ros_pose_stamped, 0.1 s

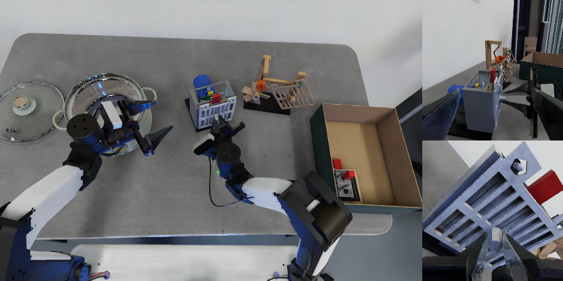R 434 -72 111, 97 14 -18, 23 -67 71, 16. L 374 86 232, 50 -86 -3, -86 -51 1, 83. Camera 15 -4 852, 42 -6 -90, -1 -100 6
right_pose: {position: {x: 0.4340, y: -0.0719, z: 0.1109}, orientation: {x: 0.684, y: 0.351, z: 0.604, w: 0.210}}
right_gripper: {position: 0.0158}
left_pose: {position: {x: 0.3741, y: 0.0857, z: 0.2321}, orientation: {x: 0.624, y: -0.355, z: 0.602, w: 0.348}}
left_gripper: {position: 0.0829}

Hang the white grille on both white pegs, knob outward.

right_pose: {position: {x: 0.4354, y: -0.0706, z: 0.1087}, orientation: {x: 0.683, y: 0.357, z: 0.603, w: 0.207}}
right_gripper: {position: 0.0000}
left_pose: {position: {x: 0.3740, y: 0.0857, z: 0.2322}, orientation: {x: 0.624, y: -0.355, z: 0.603, w: 0.348}}
left_gripper: {position: 0.0836}
